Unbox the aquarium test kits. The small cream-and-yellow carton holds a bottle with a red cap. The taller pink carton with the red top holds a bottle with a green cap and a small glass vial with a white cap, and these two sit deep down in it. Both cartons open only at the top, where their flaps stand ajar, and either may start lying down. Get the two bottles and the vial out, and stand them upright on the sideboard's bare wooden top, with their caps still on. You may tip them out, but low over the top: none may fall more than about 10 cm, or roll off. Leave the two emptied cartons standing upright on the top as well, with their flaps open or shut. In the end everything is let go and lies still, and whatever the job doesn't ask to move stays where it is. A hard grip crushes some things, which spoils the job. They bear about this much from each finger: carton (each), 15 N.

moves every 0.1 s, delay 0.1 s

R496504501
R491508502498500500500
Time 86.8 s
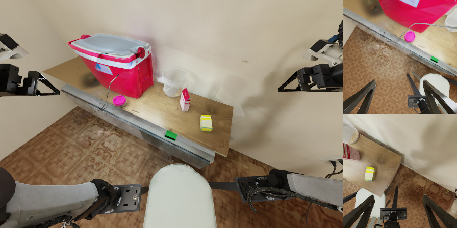C554 R608551315498588547600500504093 L399551303497588548600499506093

R481518505496501500500
R474525508495503500500
R478523508496504500500
R480524510496506500500
R479525511497507500500
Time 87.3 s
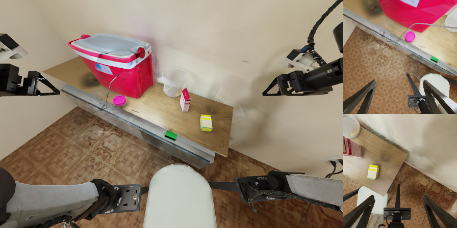C554 R599558316496591542600501507093 L399551303497588548600499506093

R473530512496507500500
R481522509497506500500
R482521511498507500500
R480523511498507499500
R473530511497506499500
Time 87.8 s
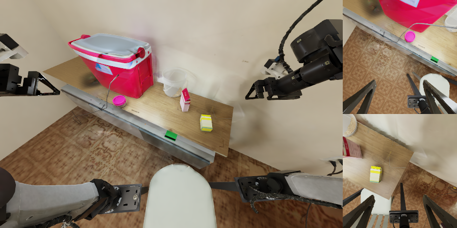C554 R589567320497593537600502503093 L399551303497588548600499506093

R480524508497505499500
R482524509498506499500
R480523510499506499500
R473530511497505499500
R480525508497504499500
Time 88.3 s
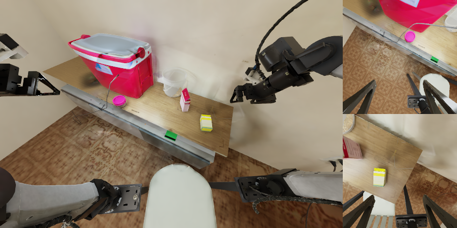C554 R579577323498594533600502500093 L399551303497588548600500506093

R481526508497505499479
R480526508498505499479
R474531509497505499488
R481526507497504499500
R482526507497505499500
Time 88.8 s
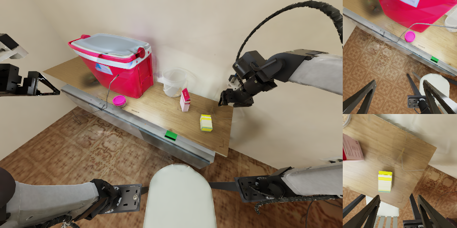C554 R568588326499596528600502498073 L399551303497588548600500506093

R481527507497505499500
R476531508496505499500
R481526506497504499500
R484520507498504499500
R486513508500504500500
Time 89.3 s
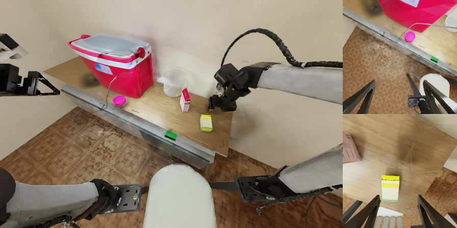C554 R561599328500598521600501494072 L399551303497588548600500506093

R486512507500503500500
R487512506499502499500
R489509505
R490507505500502499500
R493504504
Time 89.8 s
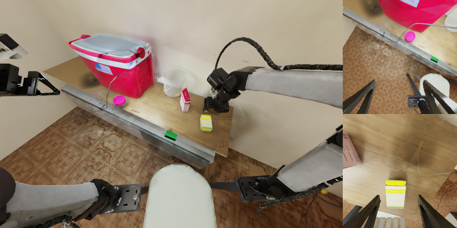C554 R556605330500598520600501492072 L399551303497588548600500506093

R494504503
R494504504499502499500
R493506504
R493506503
R496505500
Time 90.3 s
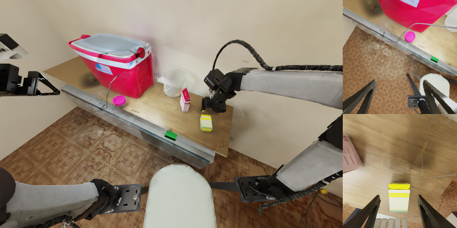C554 R554607331501598519600501491072 L399551303497588548600500506093

R497502500
R498500500
hold
hold
hold
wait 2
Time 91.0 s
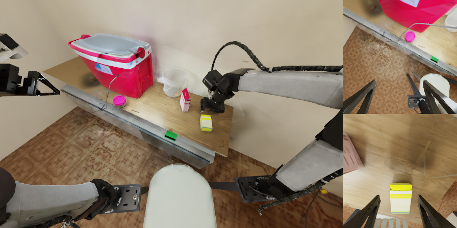C554 R553608331500598519600501490072 L399551303497588548600500506093

hold
R502500499
hold
hold
hold
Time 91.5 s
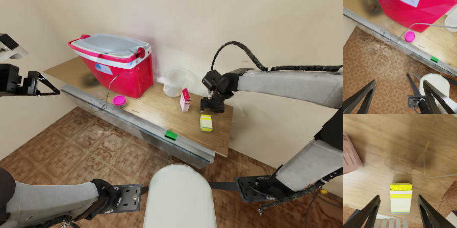C554 R553608331501598519599501490072 L399551303497588548600500506093

hold
hold
R502510503497500501500
R505519505495501501500
R506526505494501501500
R504525505495500502500
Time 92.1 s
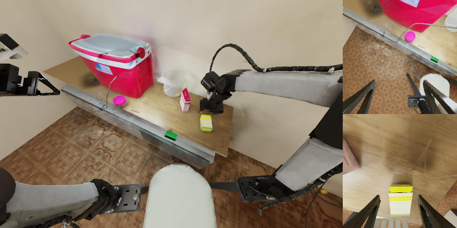C554 R554611331503599516599498489072 L399551303497588548600500506093

R501518504498499503500
R499515503499499503500
R499514502499499503500
R500516499498499503500
R501515497498499502500
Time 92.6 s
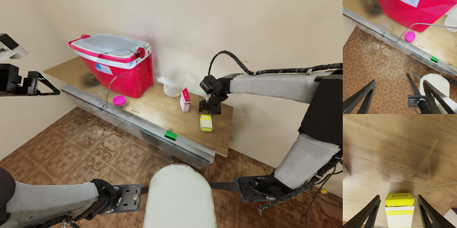C554 R554617334503599515599499488072 L399551303497588548600500506093

R502513496498499502500
R501511497498499502500
R501509497498499502500
R502509496498499502500
R502508496498499502495
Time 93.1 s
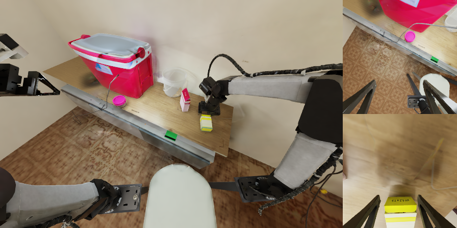C554 R554619334503599515599499488072 L399551303497588548600500506093

R502507495497499502495
R502506496497499502495
R502506496497499502495
R502506496498499501495
R501504496498499500495
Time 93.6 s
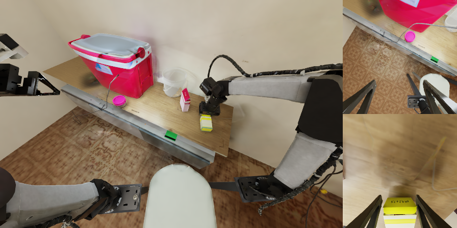C554 R554620334502599514599500488064 L399551303497588548600500506093

R500502498499499500495
R499500500500499500495
R500500500500500500495
R500499500500500500495
R500500500500500500495
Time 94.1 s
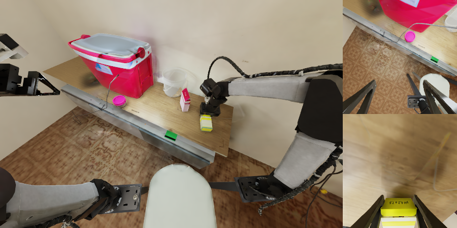C554 R554621333501599512599500489056 L399551303497588548600500506093

R500499500500500500495
R500500500500500500495
R500499500501500500495
R500499500500500500495
hold
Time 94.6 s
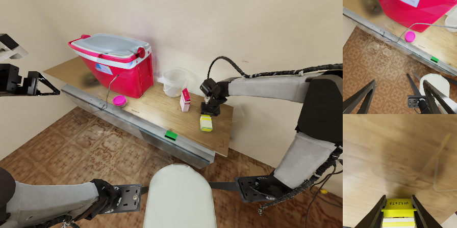C554 R554621333501599513599500490049 L399551303497588548600500506093

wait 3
R500497500
R500494500
R500493500
R500492500
R500492500
R500492501
R499492501
R499492502
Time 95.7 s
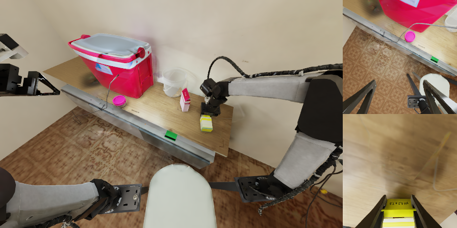C554 R555621333501599512599500490048 L399551303497588548600500506093

R498492503
R498493504
R498495503
R499496503
R499497502
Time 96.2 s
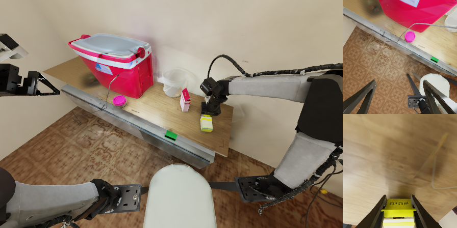C554 R555619333502599511599500490048 L399551303497588548600500506093

R499497502
R499497502
R499497502
R499497501
R499497501
R500498501
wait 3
R500496499
R500491498
R502479494497499500500
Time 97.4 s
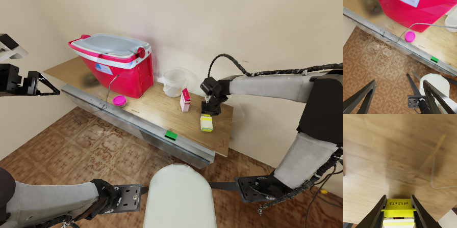C554 R554618333501599512599500490048 L399551303497588548600500506093

R503469490495498500500
R507462481492495500500
R512460471490493500500
R519466464487489499500
R524472462485486498500
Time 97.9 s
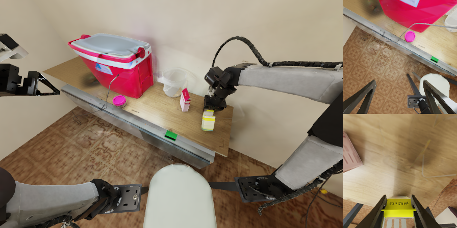C554 R555604331498599510600502494048 L399551303497588548600500506093

R529483471484482497500
R533492478484479496500
R533500488484478496500
R531505495484477496500
R523511498483480496500
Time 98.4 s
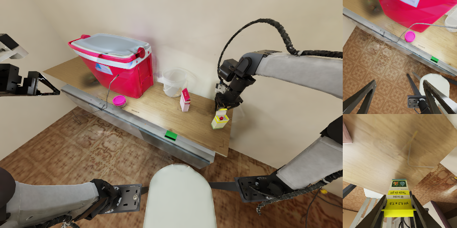C554 R567595326500600499599500513048 L399551303497588548600500506093

R516518497481484496500
R510521492481489496500
R506520489483493496500
R504518488486496496500
R503517488488498497500
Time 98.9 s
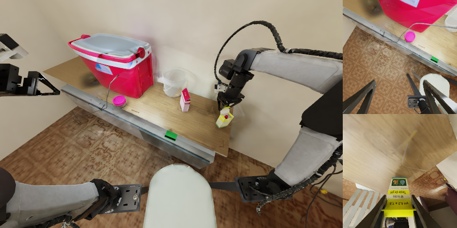C554 R572597328504599487596500527048 L399551303497588548600500506093

R503516490490499497500
R502516491491499498500
R502515491492499498500
R502514492492499498500
R502514492492499498500
R502514492492500498500
R502514492492500498522
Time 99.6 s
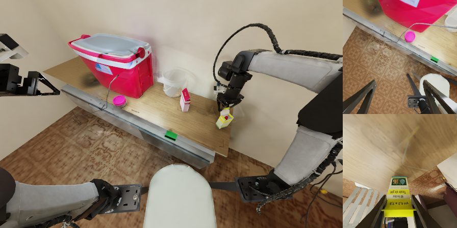C554 R572598328505599484596500528048 L399551303497588548600500506093

R502512492493500498522
R501507494495500499513
R501503495
R500502497
R500502498
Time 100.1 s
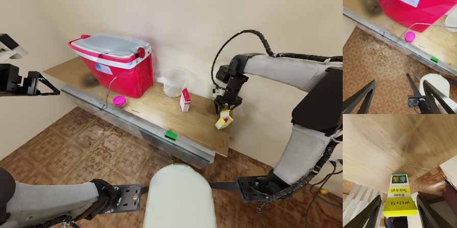C554 R572601326507598479596500528069 L399551303497588548600500506093

R502500488502499501500
R504498478505499501500
R505493474511499503500
R502482485518499505500
R499480494521500506500
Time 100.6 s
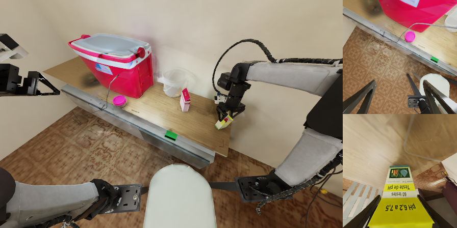C554 R575604316507597476596500529069 L399551303497588548600500506093

R497486504516500505500
R497493504513500504500
R497495503512500503500
R499494499512500503500
R498489500513500503500
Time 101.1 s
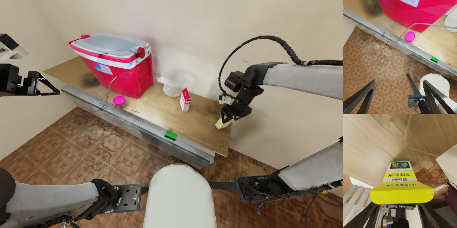C554 R577602312504599487596500529069 L399551303497588548600500506093

R498489502513500503500
R498491502512500503495
R499493501512500503495
R498493503511500502495
R497492506509500502495
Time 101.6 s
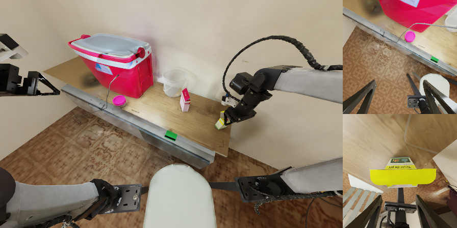C554 R577601309501600494596500529065 L399551303497588548600500506093

R496492509508500502495
R497493509507501501495
R497493508507501501495
R497493508507501501495
R498493507506501501495
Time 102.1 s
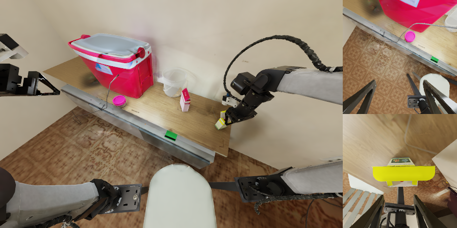C554 R577600309500600497595501530056 L399551303497588548600500506093

R499495505504500501495
R500498502502500500495
R500500501501500500495
R500500500500500500495
R500500500500500500495
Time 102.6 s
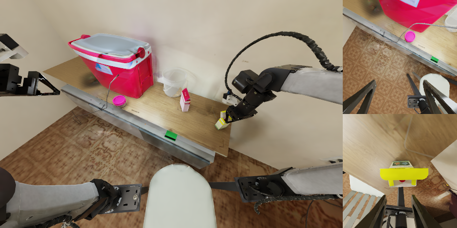C554 R576598311499600502596501529048 L399551303497588548600500506093

R500500499500500500495
R500500499500500500495
R500500499500500500495
R501500499500500499495
R501501499499500499495
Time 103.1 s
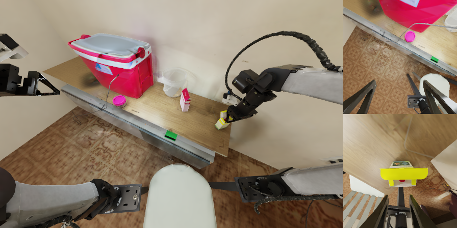C554 R576598311499600502596501529040 L399551303497588548600500506093

R501501500500500500495
R501501500500500500495
R501501500500500500495
R501500500500500500495
R500500501500500500495
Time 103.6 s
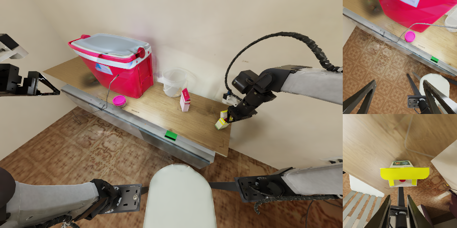C554 R576599310499600502596501529031 L399551303497588548600500506093

R500500501500500500495
R500500501500500500495
R500500501500500500495
R500500501500500500495
R501500501
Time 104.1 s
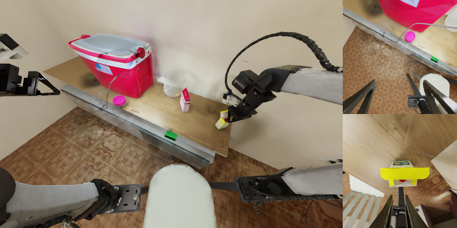C554 R576599310499600502596501529023 L399551303497588548600500506093

R500499501
R500500500
hold
R501501509500499500500
R502503517500498500500
R501506520500497500500
R500510520500496499500
R499513514500496499500
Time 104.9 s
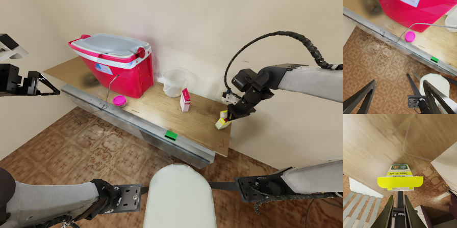C554 R577599314499600502595501530021 L399551303497588548600500506093

R499514511500497500500
R499514508
R499516505
R500516502
R500516500
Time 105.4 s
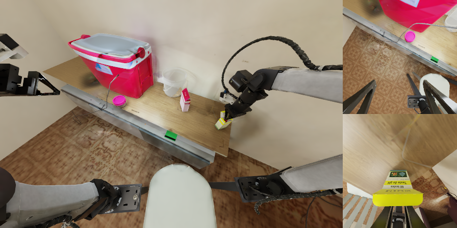C554 R576603317499600504595500532021 L399551303497588548600500506093

R500512499
R500510499
R500508498
R501508498
R501508497497499499500
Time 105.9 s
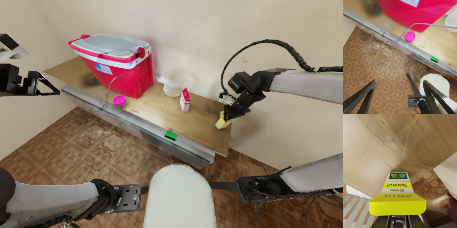C554 R576604317499600504595500532021 L399551303497588548600500506093

R501508497497499499500
R501507497498499499491
R500505498498499500491
R500502500500499500495
hold
hold
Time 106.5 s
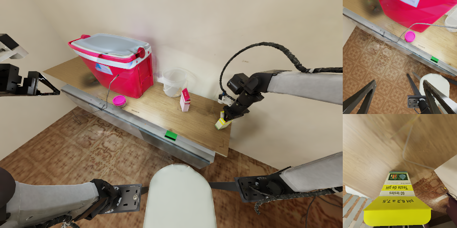C554 R576606317499600502594500533017 L399551303497588548600500506093

hold
R501492497499500500506
R501483495
R501473495
R501464495
R500455498
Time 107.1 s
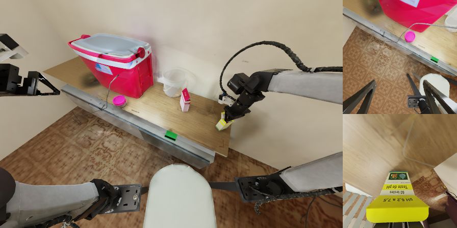C554 R577604316500600500594500534017 L399551303497588548600500506093

R501450498
R501448497
R501449496
R501458494
R501466494
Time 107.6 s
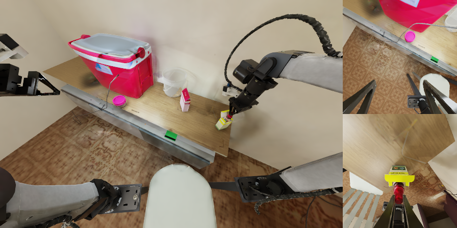C554 R576591317500600501594500534017 L399551303497588548600500506093

R501476493
R501481495
R500484497
R500484499503501501500
R500484500504501501500
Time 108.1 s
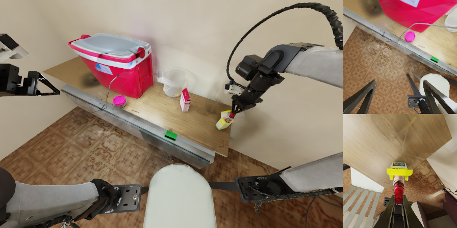C554 R577587315500600498594500534017 L399551303497588548600500506093

R499484500504501501500
R499487500504501501500
R500490500503501501500
R501495500
hold
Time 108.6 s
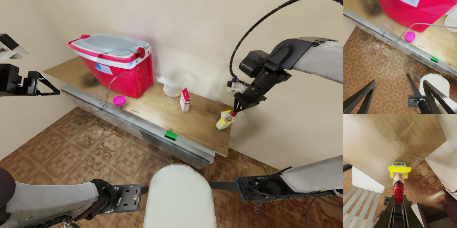C554 R577584315499600501594500534017 L399551303497588548600500506093

hold
hold
R496501496500498500500
R493501491500496500500
R488502479500492500500
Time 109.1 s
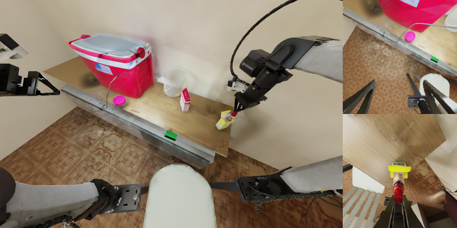C554 R577583315499600502594500534017 L399551303497588548600500506093

R482503468500489500500
R479507461499484500500
R478510461499481500500
R484511473499485500500
R486520480499484500500
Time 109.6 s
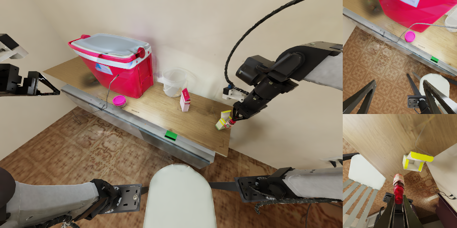C554 R570583302499600502587500549017 L399551303497588548600500506093

R487527483500481500500
R488538485500480500500
R490542490500480500500
R492542499502485501500
R493540503502489502500
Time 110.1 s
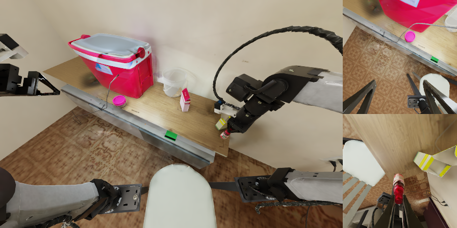C554 R567594294500600499576500565017 L399551303497588548600500506093

R493534505503492502500
R494528506502494502500
R495522505501496501500
R496519503500497500500
R498517500499497499500
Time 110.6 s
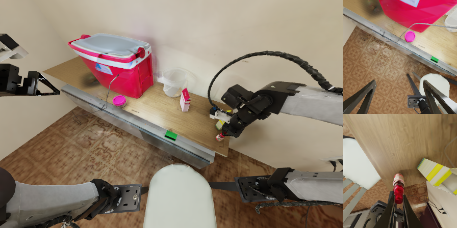C554 R566603295498600502572500569017 L399551303497588548600500506093

R499515498498497499500
R500513497498497499500
R500512497498497499500
R501512496497497498500
R501511496497497498500
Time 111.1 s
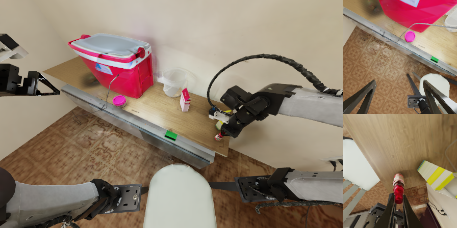C554 R565605296497600503572500570017 L399551303497588548600500506093

R500509496498498499525
R500506497499498499525
R499502499500499500516
hold
hold
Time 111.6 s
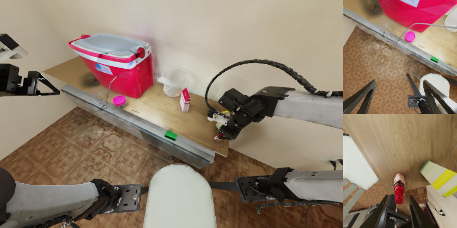C554 R565607295498600502570500571041 L399551303497588548600500506093

hold
R497488506501498503500
R493476512502495507500
R486467522504491512500
R480464528505488516500
R476469530505486518500
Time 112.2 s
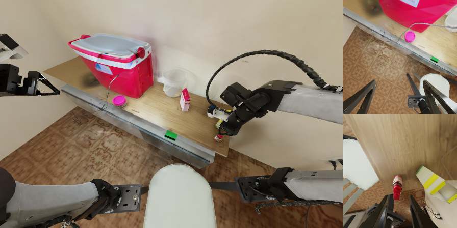C554 R563602300492600505566501575041 L399551303497588548600500506093

R473474530504484519500
R477481524502486516500
R474481526503486517500
R471479530505486518500
R472480530505487517500
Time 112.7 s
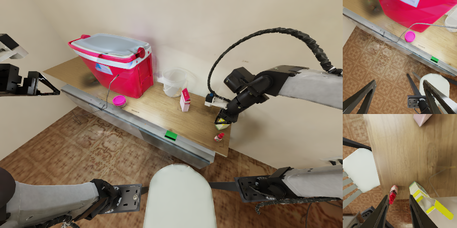C554 R556595310475597506552509585041 L399551303497588548600500506093

R471479533506487518500
R470479534506486519500
R471480532506487519500
R470480534506487520500
R469480534506486520500
